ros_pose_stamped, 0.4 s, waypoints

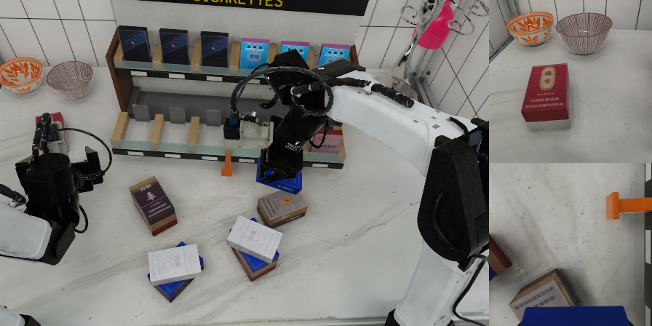R 320 -89 132, 6 33 -94, 99 -13 1, 50. L 375 312 102, 92 28 -29, 26 -96 -10, 92. Camera -120 3 742, 59 -7 -80, -5 -100 5
right_pose: {position: {x: 0.3199, y: -0.0892, z: 0.1319}, orientation: {x: -0.741, y: -0.650, z: -0.131, w: 0.107}}
right_gripper: {position: 0.0496}
left_pose: {position: {x: 0.3745, y: 0.3117, z: 0.1017}, orientation: {x: -0.799, y: -0.078, z: -0.585, w: 0.118}}
left_gripper: {position: 0.0922}

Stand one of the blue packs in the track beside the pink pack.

right_pose: {position: {x: 0.3734, y: -0.0900, z: 0.2052}, orientation: {x: -0.817, y: -0.423, z: -0.354, w: 0.167}}
right_gripper: {position: 0.0388}
left_pose: {position: {x: 0.3745, y: 0.3118, z: 0.1018}, orientation: {x: -0.799, y: -0.078, z: -0.585, w: 0.118}}
